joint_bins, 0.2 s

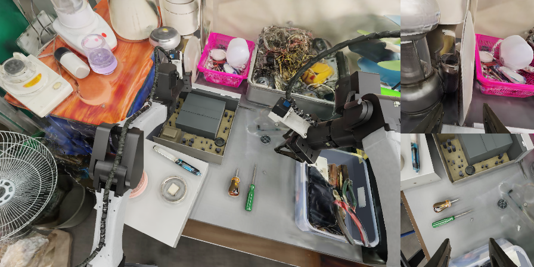R joints -5 95 99 -80 -26 -59, 345 -186 235, 26 42 -87, 84 -54 -1, 47. L joints -8 141 108 16 2 -8, 687 120 128, 94 -18 -29, -15 -98 14, 48. Camera 84 9 699, 50 4 -86, 9 -100 1

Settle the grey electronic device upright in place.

128 128 128 128 128 128 129 128 128 128 128 128 128 130
